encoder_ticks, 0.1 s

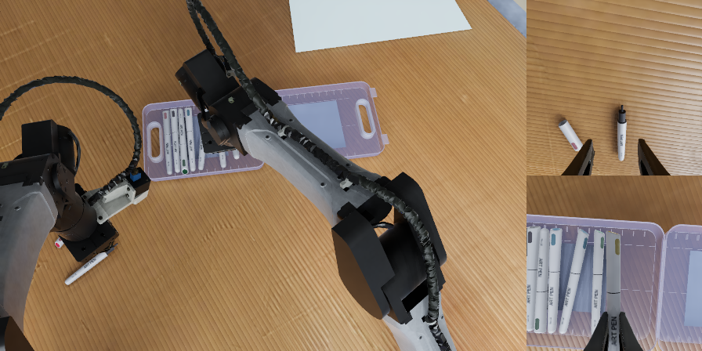R joints 33 134 115 -49 11 25, 476 35 59, 41 4 -91, 9 -100 0, 11. L joints 6 99 69 -57 1 61, 313 258 61, 4 -2 -100, -82 -57 -2, 41. Camera 76 22 798, 39 -4 -92, -10 -99 0
2419,3572,3360,1488,2173,2332,11,2116,3180,2834,1395,2064,2739,41

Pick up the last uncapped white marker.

2415,3573,3365,1504,2199,2354,0,2127,3180,2811,1379,2042,2740,43
